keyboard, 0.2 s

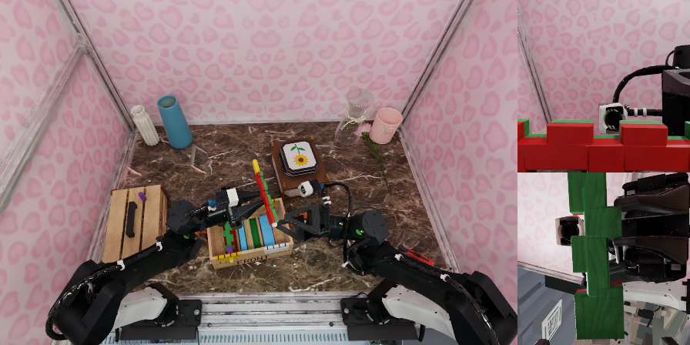R 51 633 284, -97 -25 1, -24 96 14, 63. L -4 628 345, 94 -25 22, 28 24 -93, 18. Camera 940, -2 83 55, 100 2 0

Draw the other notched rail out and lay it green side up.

R> a3 r1 L> x18
